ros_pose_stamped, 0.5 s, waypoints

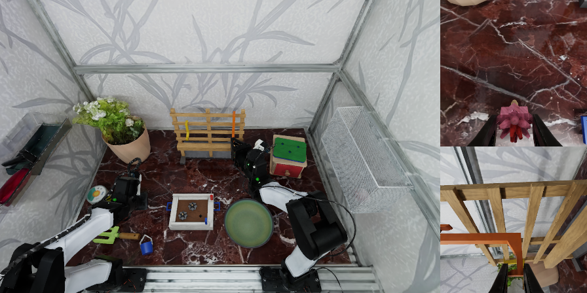R 453 -114 236, 92 39 -6, -6 0 -100, 14. L 290 275 67, 58 4 -81, 4 -100 -2, 37. Camera -111 -71 898, 63 1 -78, 0 -100 -1
right_pose: {position: {x: 0.4530, y: -0.1136, z: 0.2361}, orientation: {x: -0.601, y: 0.409, z: -0.373, w: 0.577}}
right_gripper: {position: 0.0141}
left_pose: {position: {x: 0.2898, y: 0.2748, z: 0.0666}, orientation: {x: -0.951, y: -0.018, z: -0.307, w: 0.015}}
left_gripper: {position: 0.0365}

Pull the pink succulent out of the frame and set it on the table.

right_pose: {position: {x: 0.4530, y: -0.1136, z: 0.2362}, orientation: {x: -0.600, y: 0.409, z: -0.373, w: 0.578}}
right_gripper: {position: 0.0000}
left_pose: {position: {x: 0.3205, y: 0.3012, z: 0.0494}, orientation: {x: -0.912, y: 0.003, z: -0.410, w: 0.002}}
left_gripper: {position: 0.0000}
